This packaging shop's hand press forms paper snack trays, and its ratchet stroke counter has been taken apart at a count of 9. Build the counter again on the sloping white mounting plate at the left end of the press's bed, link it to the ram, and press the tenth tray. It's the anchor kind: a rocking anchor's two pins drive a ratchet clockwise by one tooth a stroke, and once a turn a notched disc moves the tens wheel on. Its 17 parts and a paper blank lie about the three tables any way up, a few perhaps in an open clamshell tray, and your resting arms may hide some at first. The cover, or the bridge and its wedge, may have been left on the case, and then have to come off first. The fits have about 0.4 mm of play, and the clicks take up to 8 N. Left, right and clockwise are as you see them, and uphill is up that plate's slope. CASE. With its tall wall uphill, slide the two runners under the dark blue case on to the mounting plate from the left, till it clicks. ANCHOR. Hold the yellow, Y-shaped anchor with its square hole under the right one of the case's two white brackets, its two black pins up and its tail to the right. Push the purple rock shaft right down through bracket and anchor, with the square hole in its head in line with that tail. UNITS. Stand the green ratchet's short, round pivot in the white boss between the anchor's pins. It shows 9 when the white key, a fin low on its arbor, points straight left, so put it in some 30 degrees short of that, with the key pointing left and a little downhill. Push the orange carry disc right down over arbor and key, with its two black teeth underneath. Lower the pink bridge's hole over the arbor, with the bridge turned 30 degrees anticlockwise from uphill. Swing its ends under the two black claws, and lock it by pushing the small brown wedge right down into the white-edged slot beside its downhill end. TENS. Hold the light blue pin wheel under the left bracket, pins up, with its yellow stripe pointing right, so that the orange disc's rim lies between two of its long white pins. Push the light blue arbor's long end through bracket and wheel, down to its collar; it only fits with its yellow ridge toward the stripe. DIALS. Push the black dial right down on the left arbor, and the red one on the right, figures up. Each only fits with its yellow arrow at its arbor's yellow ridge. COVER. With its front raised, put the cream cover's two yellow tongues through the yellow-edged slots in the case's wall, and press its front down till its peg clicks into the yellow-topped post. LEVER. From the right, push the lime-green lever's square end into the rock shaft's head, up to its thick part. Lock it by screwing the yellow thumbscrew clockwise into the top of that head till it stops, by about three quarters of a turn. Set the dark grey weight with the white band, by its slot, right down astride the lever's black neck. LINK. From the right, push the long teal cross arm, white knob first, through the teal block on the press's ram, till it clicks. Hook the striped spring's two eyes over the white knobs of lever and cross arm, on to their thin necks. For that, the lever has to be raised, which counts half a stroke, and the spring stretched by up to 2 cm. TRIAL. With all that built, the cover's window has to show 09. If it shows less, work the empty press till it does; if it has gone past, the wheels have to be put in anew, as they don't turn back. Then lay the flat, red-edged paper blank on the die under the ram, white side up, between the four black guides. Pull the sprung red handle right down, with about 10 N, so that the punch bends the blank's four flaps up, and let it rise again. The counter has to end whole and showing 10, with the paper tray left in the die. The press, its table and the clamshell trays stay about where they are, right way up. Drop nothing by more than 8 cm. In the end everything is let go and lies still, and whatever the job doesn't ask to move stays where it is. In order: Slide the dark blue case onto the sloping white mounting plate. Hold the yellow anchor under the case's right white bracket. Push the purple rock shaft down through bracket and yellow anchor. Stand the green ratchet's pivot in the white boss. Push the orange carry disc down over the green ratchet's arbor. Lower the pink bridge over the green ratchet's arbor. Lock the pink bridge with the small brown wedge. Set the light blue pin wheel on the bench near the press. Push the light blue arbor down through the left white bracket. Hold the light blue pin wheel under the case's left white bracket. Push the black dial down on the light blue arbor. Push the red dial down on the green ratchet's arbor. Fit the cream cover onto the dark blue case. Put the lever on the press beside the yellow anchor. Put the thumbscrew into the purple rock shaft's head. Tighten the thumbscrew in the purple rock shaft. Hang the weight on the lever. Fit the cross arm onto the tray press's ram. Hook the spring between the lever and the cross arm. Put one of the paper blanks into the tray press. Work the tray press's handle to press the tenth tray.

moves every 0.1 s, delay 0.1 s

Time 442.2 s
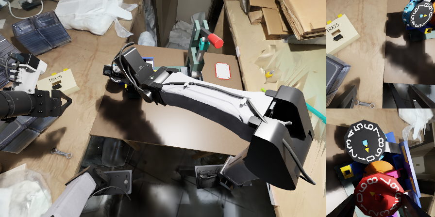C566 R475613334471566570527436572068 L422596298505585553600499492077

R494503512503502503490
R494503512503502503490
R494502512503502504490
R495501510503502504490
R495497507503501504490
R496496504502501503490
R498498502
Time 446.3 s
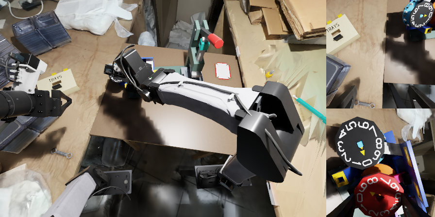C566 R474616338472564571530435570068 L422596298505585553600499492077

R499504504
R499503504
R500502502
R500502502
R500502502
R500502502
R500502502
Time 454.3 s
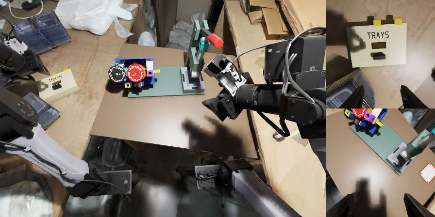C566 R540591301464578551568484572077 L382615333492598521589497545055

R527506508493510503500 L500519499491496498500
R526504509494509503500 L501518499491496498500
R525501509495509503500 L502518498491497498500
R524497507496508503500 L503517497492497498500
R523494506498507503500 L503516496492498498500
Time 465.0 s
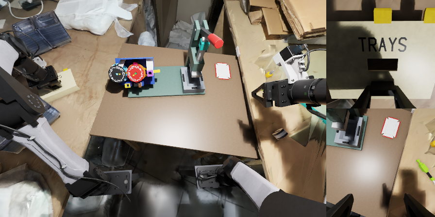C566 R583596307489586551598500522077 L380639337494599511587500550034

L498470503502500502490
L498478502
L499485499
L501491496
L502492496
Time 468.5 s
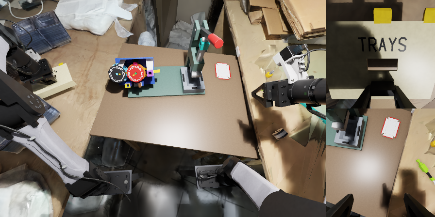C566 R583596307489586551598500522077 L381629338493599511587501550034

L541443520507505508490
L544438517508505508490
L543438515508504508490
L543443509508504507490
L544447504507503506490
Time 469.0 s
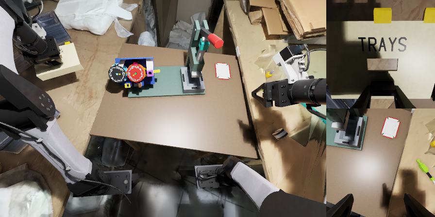C566 R583596307489586551598500522077 L399607347486596524591503541034

L545449500507503506490
L545446500509503506490
L544444501513503506490
L542443503516503506490
L541451505517503505490
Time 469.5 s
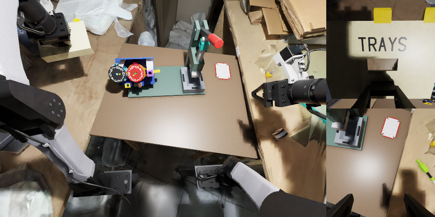C566 R583596307489586551598500522077 L419586348483591537594504533034

L541458509518503504490
L541476509517503503490
L540492512516503502490
L525499516513501502490
L522502518514501502490
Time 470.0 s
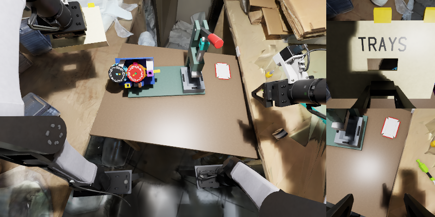C566 R583596307489586551598500522077 L438576344485585550597502525034

L522506516514500501490
L521506511512501501490
L524504508513502500490
L523506507514501500490
L518506507512500501490
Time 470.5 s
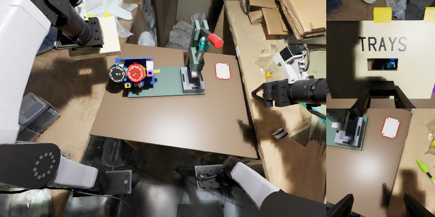C566 R583596307489586551598500522077 L447583341488583554598501520034

L520508506512501500490
L520510505513501500490
L515508506511500500490
L515507505511501500490
L516508505512501499490
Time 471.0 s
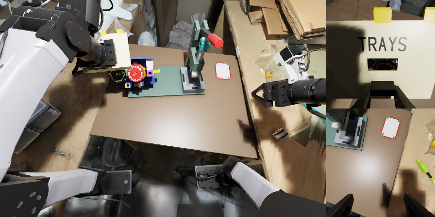C566 R583596307489586551598500522077 L455591334490582556599501516034

L517516498511501499490
L518517496510501499490
L516515499511501499490
L514513500512501499490
L513513501511500498490
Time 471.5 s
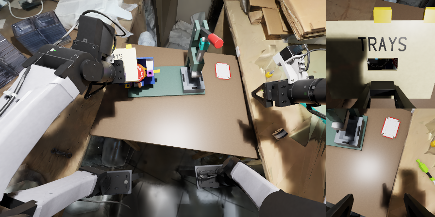C566 R583596307489586551598500522077 L461602325494581559599500511034

L512512501511500498490
L511511502511500498490
L510511502511500498490
L510509505510501498490
L511508508510502498490
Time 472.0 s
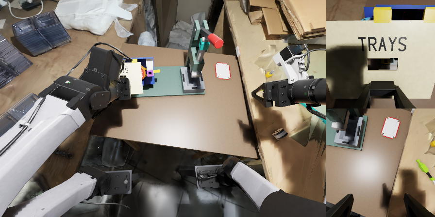C566 R583596307489586551598500522077 L464611318497579561600499507034

L510507514509502498490
L509507517509501499490
L507506521508501499490
L507506523507501499490
L506504522506501499490
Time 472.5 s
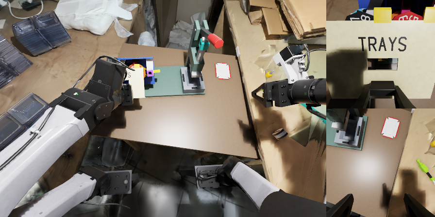C566 R583596307489586551598500522077 L465615317499577563600498505034

L505508522505501500490
L504511520503501500490
L503512519
L502512518
L503511518502501501490
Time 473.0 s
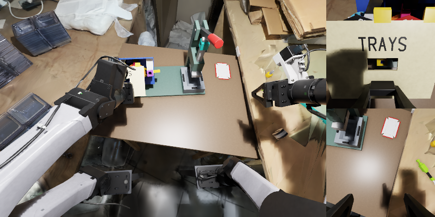C566 R583596307489586551598500522077 L466617320499576564600497505034

L503510517
L503509517501501501490
L502506516
L501504516502499500490
L503502516
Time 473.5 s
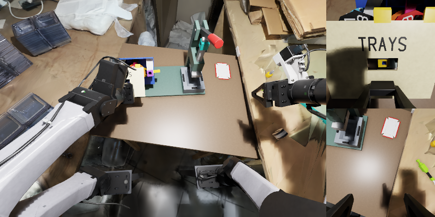C566 R583596307489586551598500522077 L465619321498578563600499505034

L503502516
L503502516
L503501516503500500490
L504501516503500500490
L504501516503500500490
L503498514504500500490
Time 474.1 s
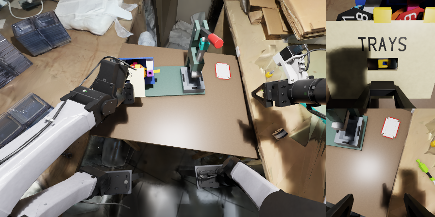C566 R583596307489586551598500522077 L465621321497579562600499505034

L503493513505500499490
L501492509504500499490
L501495506
L501497503
hold
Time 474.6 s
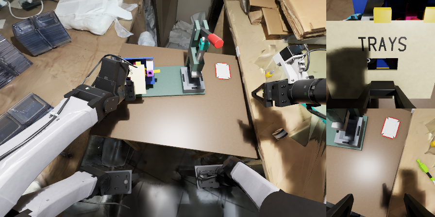C566 R583596307489586551598500522077 L466620324498576565600498506034

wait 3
L500499500
L501497501
L501496501501500500490
L501496501
L500498500
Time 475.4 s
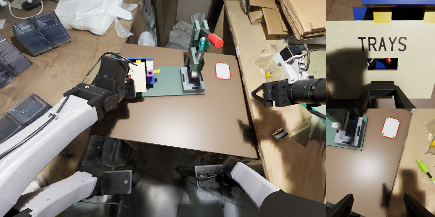C566 R583596307489586551598500522077 L466619326498575566600498505034

L500497500501500500490
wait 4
L499501498498500501490
L499502497496501502490
L499499500497500502490
L499496503
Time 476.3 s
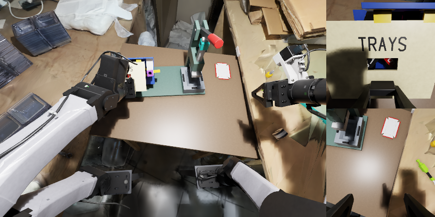C566 R583596307489586551598500522077 L466618326498575566600498505034

L499497503
hold
hold
hold
hold
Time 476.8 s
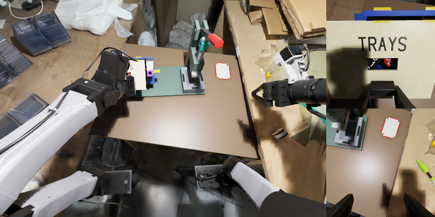C566 R583596307489586551598500522077 L466617327497576565600499505034

L500501498
L500502498
L500502499
L500501499
L500502499
L500502499
L500502499
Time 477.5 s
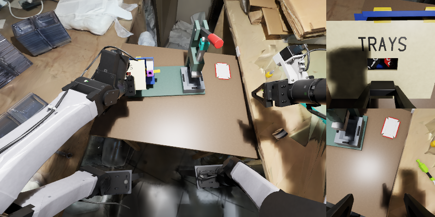C566 R583596307489586551598500522077 L466616327497576565600499505034

L500502499
L500502499
L500502499
hold
L500502499
L500502499
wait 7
L500502498
L500502498499501500490
L500501499
L500500501
L500498503
L500497505501499500490
L500497505
L500497505
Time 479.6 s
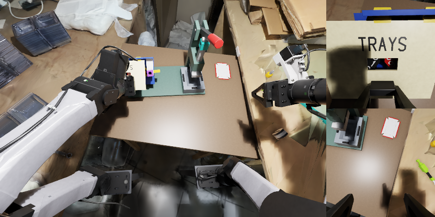C566 R583596307489586551597500522077 L466617327497576564600500505034

L500497505
L500497505
L500497504
L500497504
L500498502
L500499502
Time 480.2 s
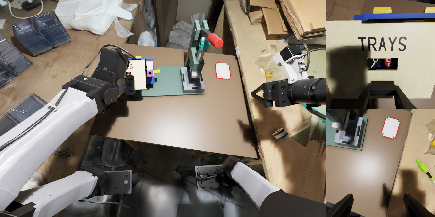C566 R583596307489586551597500522077 L466616328497576564600500505034

L500499502
L500499502
hold
L500499502
L500499502
hold
L500495506505500500490
L500491512509500500490
L501491514514499500490
L501491516519499499490
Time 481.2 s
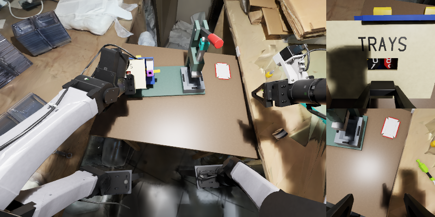C566 R583596307489586551597500522077 L466616328497576565600499505034

L500492516521499500490
L500490514521499500490
L499490510519499500490
L498490508516499500490
L498489506513499500490
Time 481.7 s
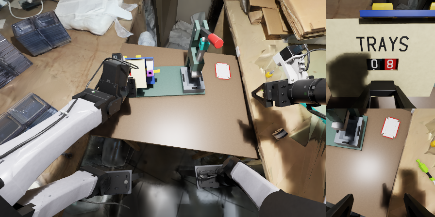C566 R583596307489586551597500522077 L466620331497567574600499505034

L499491504510500500490
L500494502508500500490
L499496501506500500490
L499499499505500500490
L499498499505500500490
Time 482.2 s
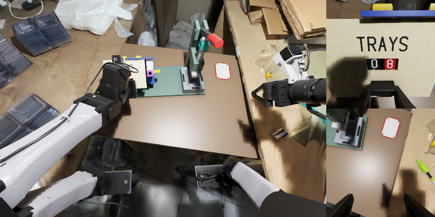C566 R583596307489586551597500522077 L466620331497564577600499505034

L499498500505500500490
L499498499504500501490
L499498499504500501490
L499499499504500501490
L499498500504500501490
L499498500504500501490
L499498500504500501490
L497500499504500501490
L496501498504500501490
L495505497503498502490
L493509495502497503490
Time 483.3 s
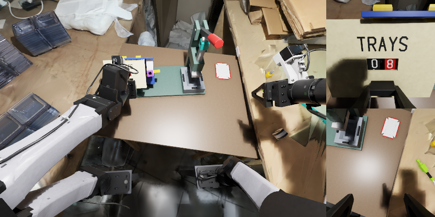C566 R583596307489586551597500522077 L466620331497563578600499505034

L495513494499498503490
L497517493496498503490
L499515497496500502490
L500513501497502501490
L501512502497502501490
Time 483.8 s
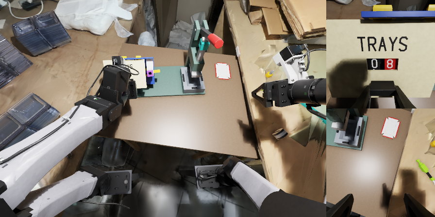C566 R583596307489586551597500522077 L466620331496562578600499505034

L500512504498502500490
L499512506499503499490
L498509506501501499490
L496506506503499500490
L497505505
L500505504502501500490
L500505504
L499505504
L499505504
L499505504
L500505504
L500505504
L499505504
L499505504
L498506499500500500490
L496507494497499501490
L498501494498499500490
L500496495500500500490
L500496495
L500497495
L499496495
L499496495
L499497495
L499496495
L499497495500500500514
L499497495500500500512
L500496495500500500511
L499497495
L498497495
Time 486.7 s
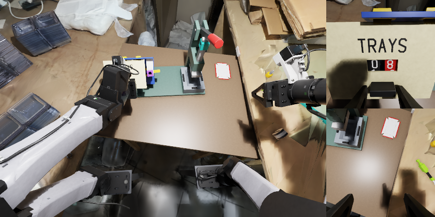C566 R583596307489586551597500522077 L466620331496562578600499505046

L498498495
R502501500499496499460 L497504492497499501500
R504503500497493498460 L495508489494498502500
R512503504496489496479 L496507483493500503500
R518502507495486495500 L498503478493502504500
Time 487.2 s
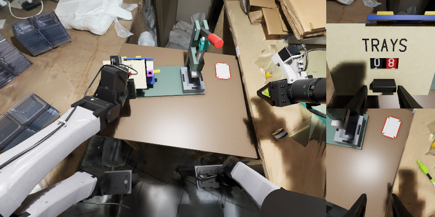C566 R584597308488586549597499526038 L465619329496563578600499506046

R526502510494484495500 L496497476492505505500
R530504511493483495500 L492496475490507506500
R531508510493484497500 L482497479487508507500
R529510508493484497500 L477496484486510507500
R528512505494485498500 L470495487485510506500
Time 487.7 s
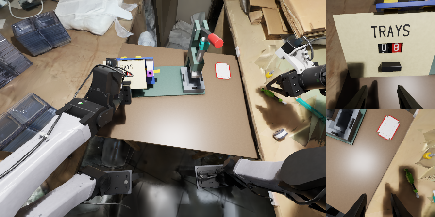C566 R596598316485589542590495543037 L461616322495568573600504504046

R527512503494486499500 L470497486485511505500
R525514501494487500500 L472496484485511504500
R523515500494488501500 L474496482486511502500
R520516499494488502500 L478494481487511500500
R519516497494489502500 L480493480489511499500
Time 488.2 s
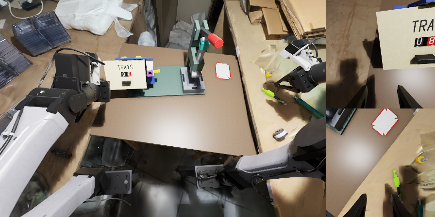C566 R608604322482591536582494557037 L444612318491578562600510501046

R518516496495490502500 L483493479490511498500
R516516495495491503500 L486492479491511497500
R515515494495492503500 L488491479492511496500
R514515493495492504500 L491490479493510496500
R511515492495493504500 L493491479494510495500
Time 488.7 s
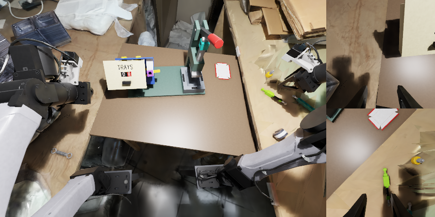C566 R616609325479592533575494566037 L433607312494583555600509498046

R510515491494493504500 L495491480495509494500
R508515491494494505500 L496490481496509494500
R507514491495494505500 L498490481497509494500
R506514489495495505500 L501490483497508494500
R505513488495496505500 L502491483498508494500
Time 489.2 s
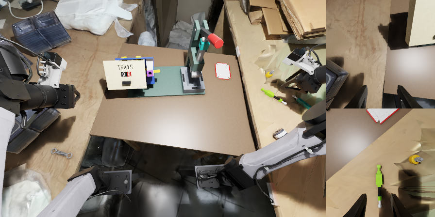C566 R622614326477593530569494572037 L426603305497585552600506496046

R503511489495497505500 L503491485499507494500
R502510490495498505500 L503491486499507494500
R501509490495498506500 L504491488499507494500
R500508489495499506500 L505491489500506494500
R499507488495499506500 L507495492500506494500
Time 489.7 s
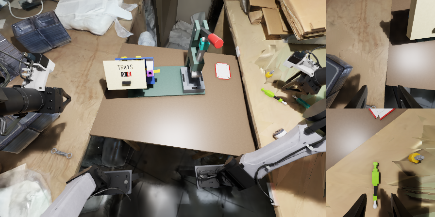C566 R625617327476593529566494574037 L422599300499586551600504495046

R497506489495500506500 L508497493500506494500
R498506490495501505500 L508496494500505494500
R497505490495501505500 L507495496501505495500
R497506490495501505500 L507495497501504495500
R497506490495501505500 L506496497501504495500
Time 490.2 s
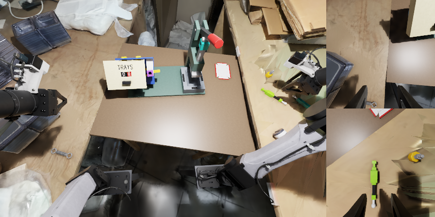C566 R626617327476593529566494575037 L421597298501586551600503494046

R497506490495501505500 L505495499502503496500
R497505490495501505500 L504495500502503497500
R497506490495501505500 L505496501502503497500
R497505490496501505500 L506497501502503497500
R497503492497501504500 L506497501502504496500
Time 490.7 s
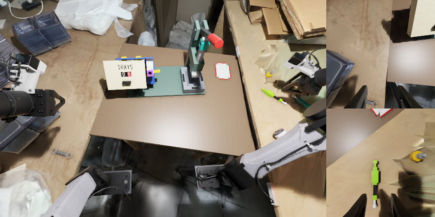C566 R626618326474593527566497575037 L420597297500586552600503495046

R497500495 L506497501501504496500
R497499498 L506497502501504496500
L507498502501504496500
L507500501500503496500
L505502500500502497500
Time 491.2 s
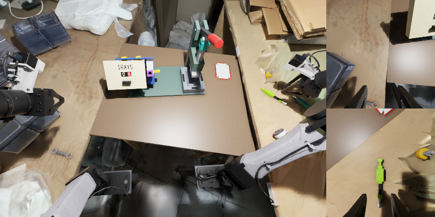C566 R625619324472593525567501574037 L421595298502585553600502494046

L503503500
L501502501
L500503500
L499503500
L499503500
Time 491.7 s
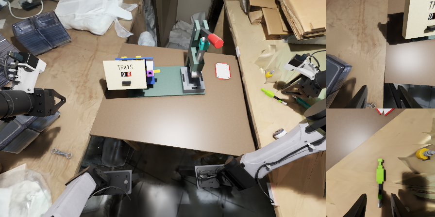C566 R625619324472593525567501574037 L422595298504584554600500492046

L499503500
L500502500
L500502500
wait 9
R504503504501500498500
R507506506502501496500
R507512508502501495500
R506519508502502495500
R502524506500502497500
R499523506500502497500
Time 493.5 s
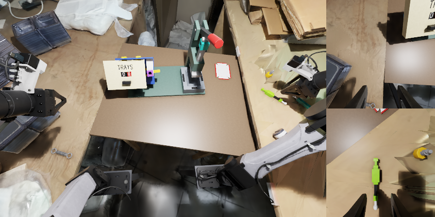C566 R626622325473593526567498574037 L422596298504585553600500492046

R498519507501502497500
R496518506500502498500
R496515506
R496512506501502498500
R496509504
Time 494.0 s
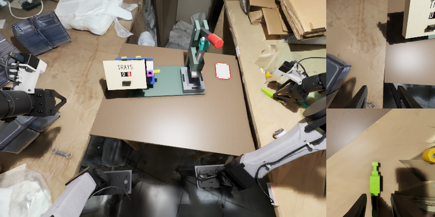C566 R625630326473593526567499574037 L422596298504585553600500492046

R496507503
R496506504
R495505503
R494505503500502499500
R494504502
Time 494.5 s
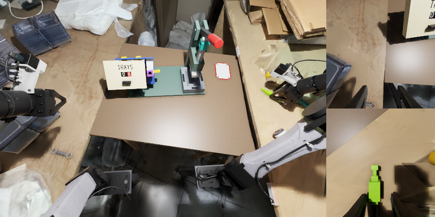C566 R624633327473593526567499574037 L422596298504585553600500492046

R494503501499501499500
R493502499498501500500
R494500499
R495500499
R495500498
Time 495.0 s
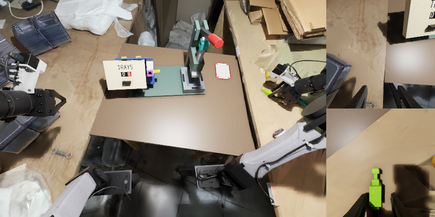C566 R623634327473593526567499574037 L422596298504585553600500492046

R495500498
R495501498
R495500498
R496500498
R499498499
R500497500
R501497500
R501497500
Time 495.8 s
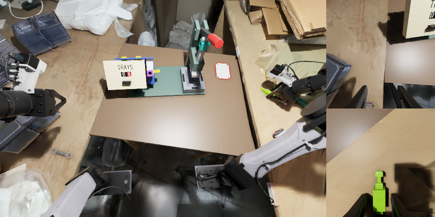C566 R622635327472593524568501574037 L422596298504585553600500492046

R502497501
R502497501
R501498501
hold
hold
R501499500501500500462
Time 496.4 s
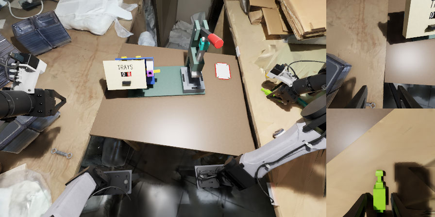C566 R622634327473593524568501573037 L422596298504585553600500492046

R501499500501500500462
R500500500501500500485
R500500500501500500485
R500500500500500500485
R497497497499500502490
